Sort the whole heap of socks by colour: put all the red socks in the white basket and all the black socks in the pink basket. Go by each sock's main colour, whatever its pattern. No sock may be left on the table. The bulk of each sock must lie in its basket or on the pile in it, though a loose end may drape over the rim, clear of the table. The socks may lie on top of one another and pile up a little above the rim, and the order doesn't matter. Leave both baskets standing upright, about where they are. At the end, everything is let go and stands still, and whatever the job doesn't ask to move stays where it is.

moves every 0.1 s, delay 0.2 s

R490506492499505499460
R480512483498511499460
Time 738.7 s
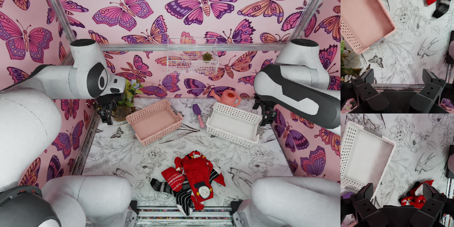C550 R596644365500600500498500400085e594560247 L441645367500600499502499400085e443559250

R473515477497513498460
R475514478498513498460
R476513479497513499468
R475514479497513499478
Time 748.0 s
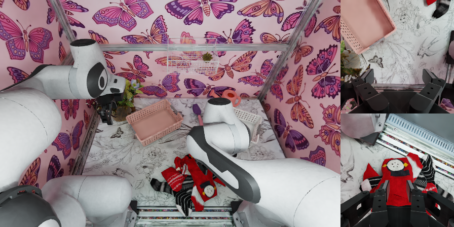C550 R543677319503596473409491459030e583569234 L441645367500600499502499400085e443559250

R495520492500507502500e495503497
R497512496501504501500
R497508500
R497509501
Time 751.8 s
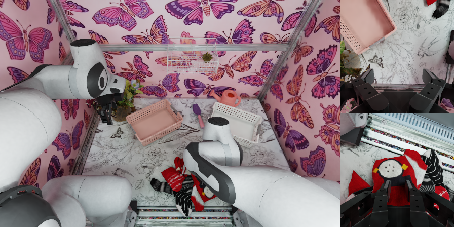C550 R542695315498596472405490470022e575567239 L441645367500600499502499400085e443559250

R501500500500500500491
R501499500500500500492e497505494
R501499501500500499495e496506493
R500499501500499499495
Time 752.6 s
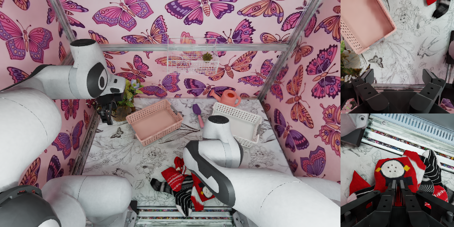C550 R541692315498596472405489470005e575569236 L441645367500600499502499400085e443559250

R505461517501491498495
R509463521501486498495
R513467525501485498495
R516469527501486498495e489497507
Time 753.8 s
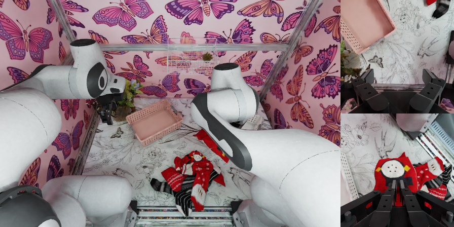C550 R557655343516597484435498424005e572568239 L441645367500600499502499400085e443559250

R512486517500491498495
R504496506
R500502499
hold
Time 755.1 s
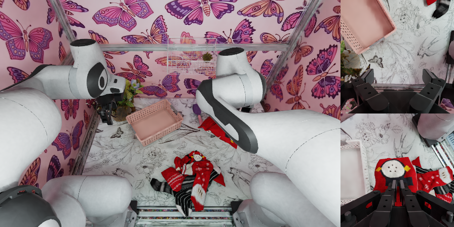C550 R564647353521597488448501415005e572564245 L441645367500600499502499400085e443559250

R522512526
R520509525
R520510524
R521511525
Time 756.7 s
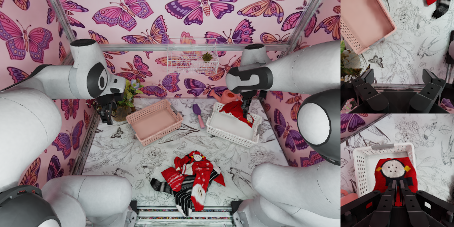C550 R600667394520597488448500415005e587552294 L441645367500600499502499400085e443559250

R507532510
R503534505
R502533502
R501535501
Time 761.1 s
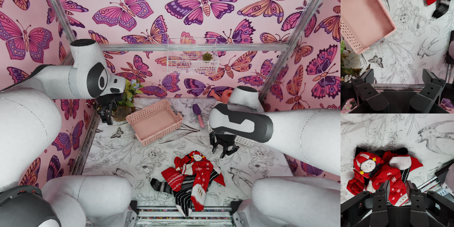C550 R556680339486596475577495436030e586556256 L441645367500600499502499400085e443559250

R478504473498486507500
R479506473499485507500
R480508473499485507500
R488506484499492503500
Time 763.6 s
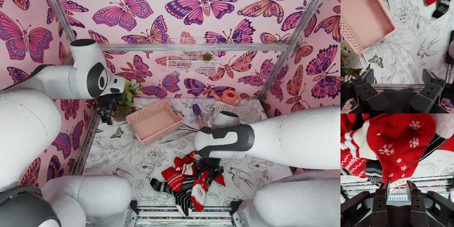C550 R539696316478589459596513476030e588553269 L441645367500600499502499400085e443559250

R499504500
R499505500
R499505500
R498505500
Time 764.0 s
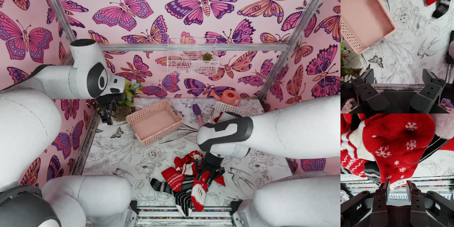C550 R540697316474586457595516475030e587552274 L441645367500600499502499400085e443559250

R498505500
R499506500
R499506500
R499505500
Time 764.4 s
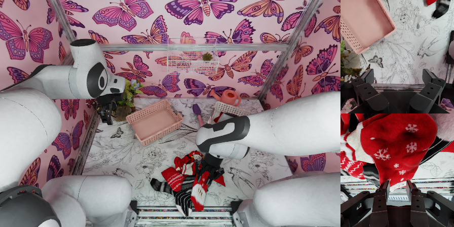C550 R540699316474586457595516475030e587552277 L441645367500600499502499400085e443559250

R500500500
R500500500
hold
hold
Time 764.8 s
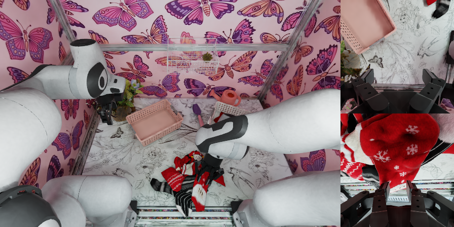C550 R540700316473586457595517475030e586552278 L441645367500600499502499400085e443559250

R500502500500500500470
R500503500500500500470
R500504500500500500474
R502504499500500499483
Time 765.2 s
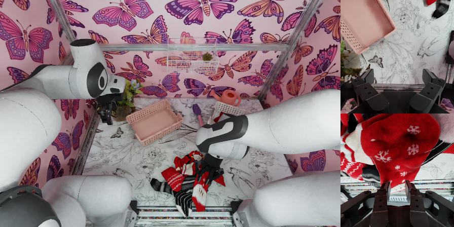C550 R540700316473586457595517475022e586552278 L441645367500600499502499400085e443559250

R502502499500500499485
R502501499500500499485
R502500499500500499485
R502499499
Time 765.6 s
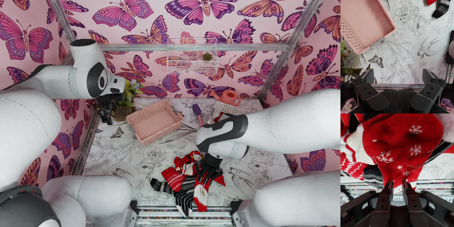C550 R539700316473586457595517474015e586552278 L441645367500600499502499400085e443559250

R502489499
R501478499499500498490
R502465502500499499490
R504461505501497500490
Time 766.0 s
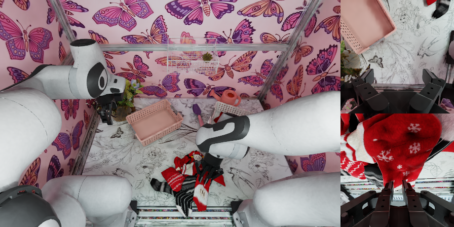C550 R540697316474586457595516474015e587552274 L441645367500600499502499400085e443559250

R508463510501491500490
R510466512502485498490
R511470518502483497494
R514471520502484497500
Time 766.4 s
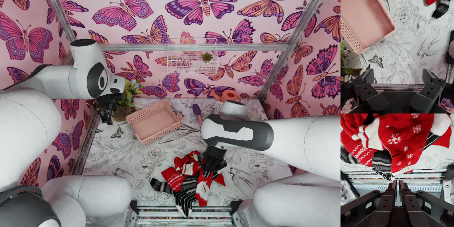C550 R542682319479587456597516485003e592555258 L441645367500600499502499400085e443559250

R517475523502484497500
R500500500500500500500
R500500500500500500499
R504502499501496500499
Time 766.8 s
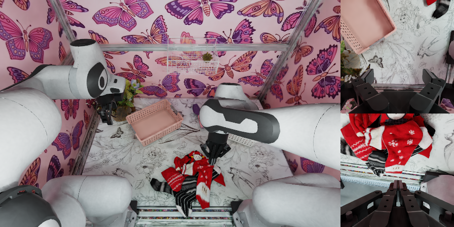C550 R546671326490589456599513505001e592556257 L441645367500600499502499400085e443559250

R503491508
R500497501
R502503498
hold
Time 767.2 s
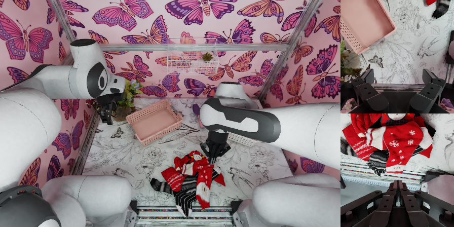C550 R546671326491590457599513506001e592556257 L441645367500600499502499400085e443559250

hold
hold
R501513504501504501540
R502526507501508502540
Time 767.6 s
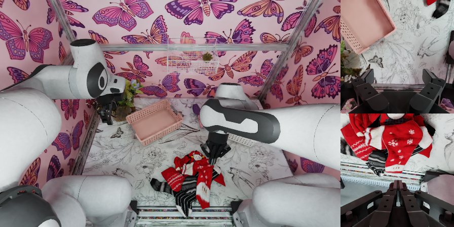C550 R547672326491590456599513506001e592555258 L441645367500600499502499400085e443559250

R503536506501510503540
R501536504501510503540
R498530501501509503540
R497526497501507503540
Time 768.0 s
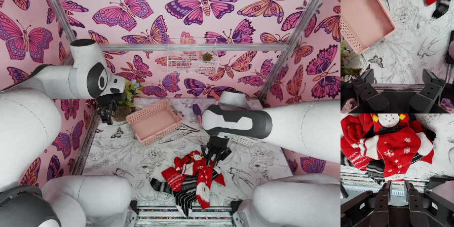C550 R547682328484590459599515495027e590554264 L441645367500600499502499400085e443559250

R496520497501506502540
R497511498501504501535
R497508498500502501526
R497508497500501501517
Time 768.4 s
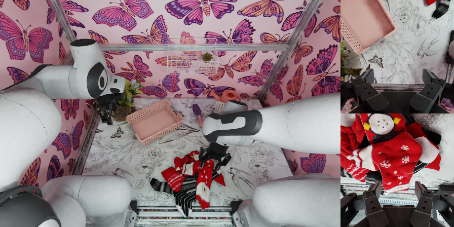C550 R547692328478590462597518486063e589552271 L441645367500600499502499400085e443559250

R497511496500501501508
R497509497
R497507497
R497507497
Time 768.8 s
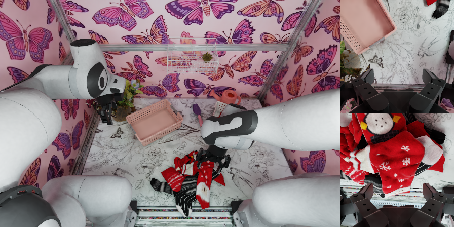C550 R546695327476590462597519484085e588552275 L441645367500600499502499400085e443559250

R498507497
R498507498501501500500
R499504499
R499502498
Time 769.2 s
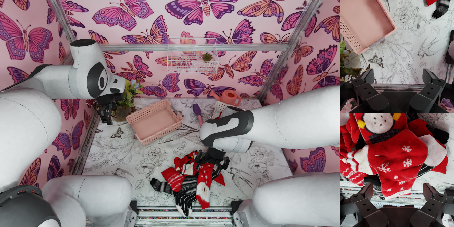C550 R545698326476590463597519484085e587552277 L441645367500600499502499400085e443559250

hold
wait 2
R499502499
R498505498
R498506498
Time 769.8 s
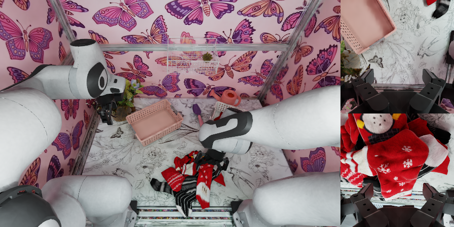C550 R545699325476590463597519483085e587552278 L441645367500600499502499400085e443559250

R498506498
R498506498
R498505498
R498506497
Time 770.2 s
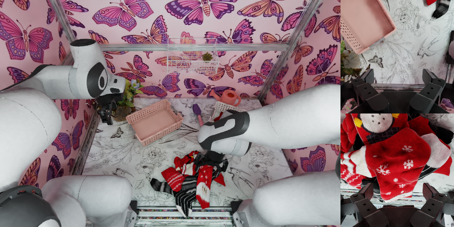C550 R544701324476590463597519483085e586552281 L441645367500600499502499400085e443559250

R498506498
R499506498
R499506498
R498506498
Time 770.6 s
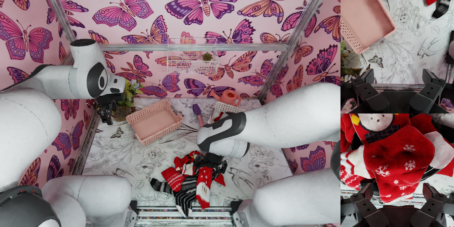C550 R543703323476590463597519483085e585552283 L441645367500600499502499400085e443559250

R498506498
R499504499
R499501500
hold
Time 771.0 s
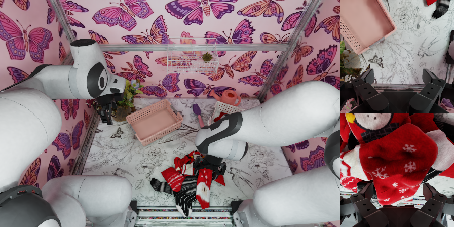C550 R543705323476590463597519483085e584552286 L441645367500600499502499400085e443559250

hold
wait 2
R500499500500501500460
R500497501500501500460
R501497501500500500460
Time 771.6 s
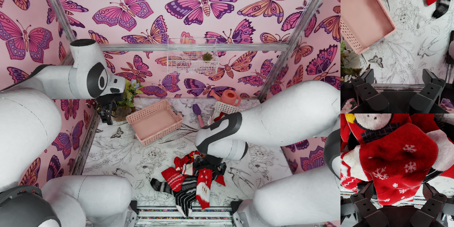C550 R543706323476590464597519483083e584552286 L441645367500600499502499400085e443559250

R502498501500500500460
R503499501500500500460
R502497502500500500460
R502486501500500499460
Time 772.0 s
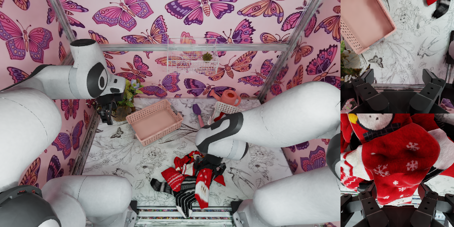C550 R543705323475590464596520483068e585552284 L441645367500600499502499400085e443559250

R502475500
R502462500
R503457499
R505457502
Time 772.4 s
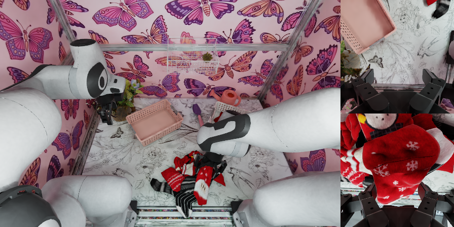C550 R543698324475590464597520483068e588552275 L441645367500600499502499400085e443559250

R506459504500499500490
R508466508503492499490
R509470510507486498490
R510474513508484498490
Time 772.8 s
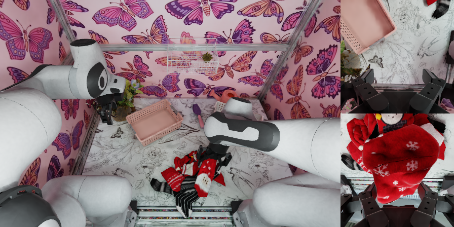C550 R544681325476591465597520486068e593557254 L441645367500600499502499400085e443559250

R512475514508484499490
R515478517508484498490
R516479519508484498490
R516480520508485498490
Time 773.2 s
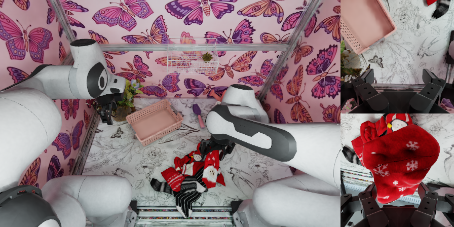C550 R547670331486595472597519512068e596560246 L441645367500600499502499400085e443559250

R517482521508485498490e497504492
R517483521508485498490e497504492
R517483521508485498490
R517482521508484498490
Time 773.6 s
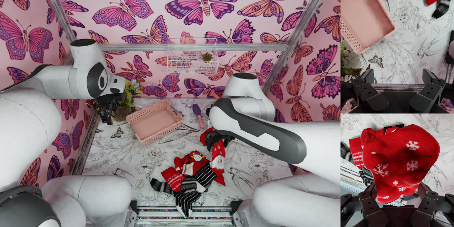C550 R553662339493598482592513537068e596562243 L441645367500600499502499400085e443559250

R517483522509484498490
R517483522509485499490
R517483522509485499490
R512490512504492499490
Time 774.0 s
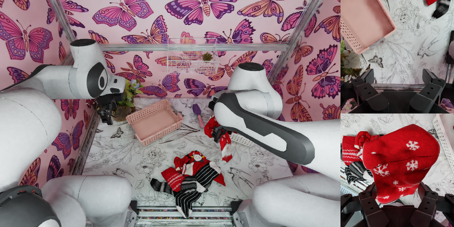C550 R559655349498600494580505560068e596563241 L441645367500600499502499400085e443559250

R505498503
R502502499
R501500500
hold
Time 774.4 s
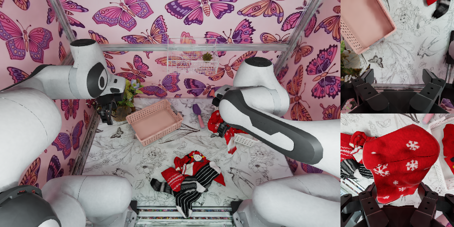C550 R562652353499600499573501568068e597563240 L441645367500600499502499400085e443559250

hold
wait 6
R509503510501498500490 L511506493500505500500
R517505520501497500490 L522511486501510499500
R522508528500496500490 L530515481501512499500
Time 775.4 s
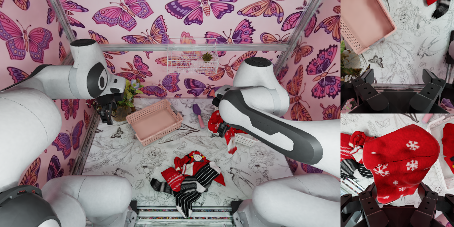C550 R563652353500600500573500568068e597563241 L441646367500600499500499400085e443560249

R520509528499496500490 L527515482502512499500
R518507527500496500490 L526515484501512499500
R520507526500496500490 L528515484501512499500
R520508526500496500490 L528515483501512499500
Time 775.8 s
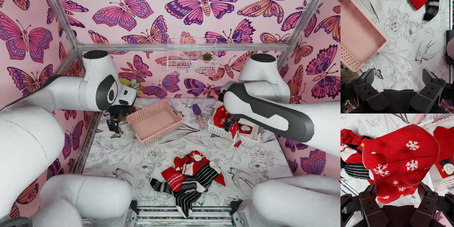C550 R572654363500600500570500572068e594558250 L452651360501600500482500402085e440563243

R520508527500496500490 L528514483501512499500
R520508527500496500490 L527515483501512499500
R520507527500496501490 L527515483501512499500
R520508527500496501490 L528515483501512499500
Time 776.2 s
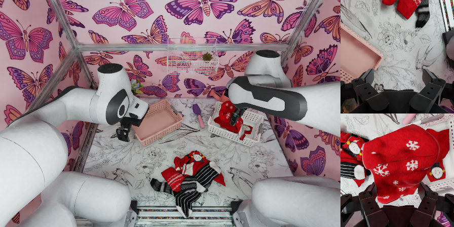C550 R580657374500600500565500576068e593554261 L464657353502600500464501407085e434566239

R520508527500496500490 L528514483501512498500
R519508526500496499490 L528514483501512499500
R519508527500496500490 L527515483501512499500
R520510526500496500490 L527515483501512499500
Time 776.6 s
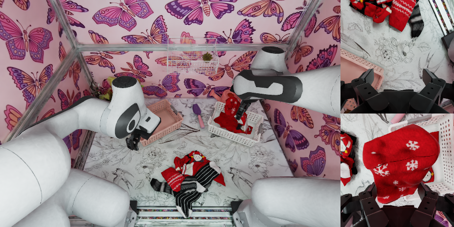C550 R589660384500600500561500579068e594552274 L475663345503600501447502415085e428567239

R521513526500497500490 L528515483501512498500
R517519522500498500490 L528515483501512499500
R514523520 L528516483501513499500
R508529513 L528515483500512500500
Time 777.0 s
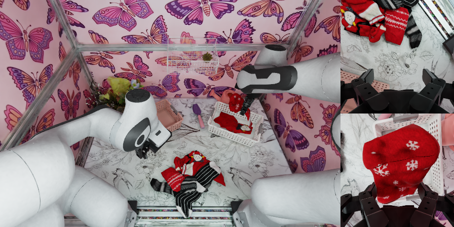C550 R598665394500600500557500582068e595551286 L486669338505600501432504426085e423566242

R503532507 L528515484500512500500
R498534504 L529515484500512499500
R496534505 L529515483501512498500
R494531508 L527515483501512498500e512489519
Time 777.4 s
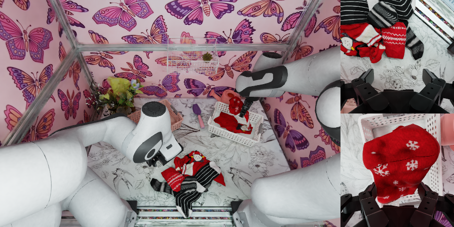C550 R601676399500600500557500582068e596552298 L498675330505600501420505441085e422562250

R493528508 L527516483501512498500e516489520
R493524508 L527517485501512498500
R493524508 L528518485501512499500
R493524509 L526520485500512499500
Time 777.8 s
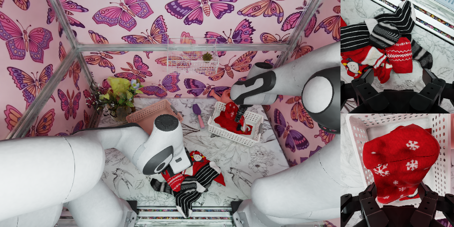C550 R599689401500600500556500583068e595555308 L509682323508600501410508457085e427557259

R493525509 L525522486500512499500
R495515506 L514514493500507499500
R496512505 L511514494501506499500
R496512505 L510514495501507499500
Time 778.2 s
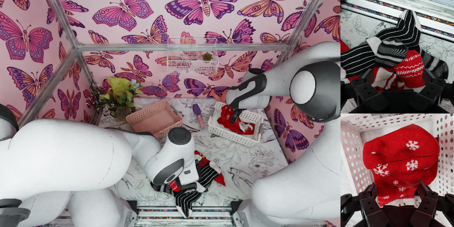C550 R596698404500600500556500583068e595558317 L519690317509600500404509473085e438553271

R495516506 L511520493500507499500
R496512504 L508512497500504500500
R498507503 L504507500
R498506503 L502508500500501500500
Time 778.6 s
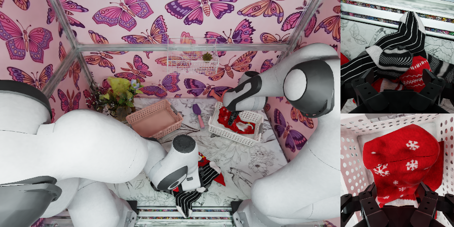C550 R594703406500600500556500583068e595560321 L522696315510600500402510482085e447552278

R498509503 L501512500
R498509503 L502510501500501499500
R498506502 L502506501
R498505502 L501506500500501500500
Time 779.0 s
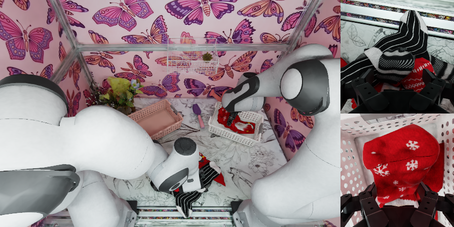C550 R594705407500600500556500583068e595562324 L523700314510600500402510483085e452552281

R498506502 L501508500
R498508502 L503508500500501500500
R499506501 L502505501
R499503501 L501502501
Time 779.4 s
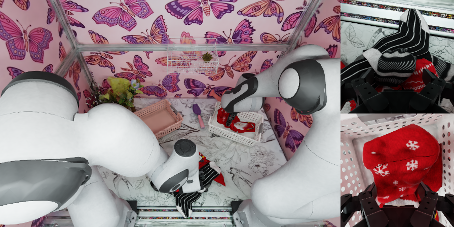C550 R593707407500600500556500583068e594563325 L524703314510600499402510485085e455552284

hold
hold
hold
hold
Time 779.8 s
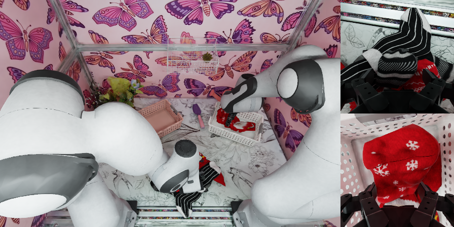C550 R593708408500600500556500583068e594563326 L524704314510599499402510485085e457552285

R500501500500499500515 L500503500501501497500
R500500500500499500515 L500505499502501494500
R500500500500500500515 L498507497501500495500
R500500500500500500509 L498507497500500497500
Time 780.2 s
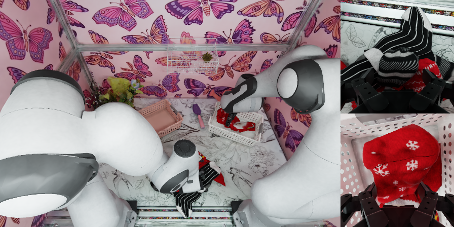C550 R593708408500600500556500583071e594563326 L524704315513599500402513486085e457553286

L502505499500500496500
L501505500501500497500
L500506499
L502506501
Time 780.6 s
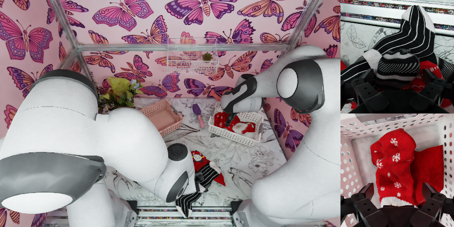C550 R593708408500600500556500583083e594563326 L524706314518598501403518486085e461553287

L501505501
L501504499
L500500500
hold
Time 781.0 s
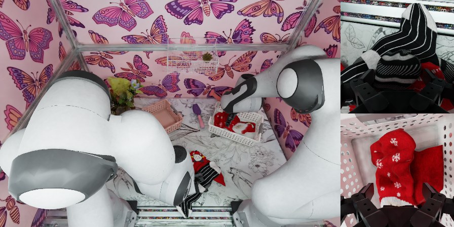C550 R593708408500600500556500583083e594563326 L524708314519598502403519486085e465554288

hold
hold
L499499500
L499498500
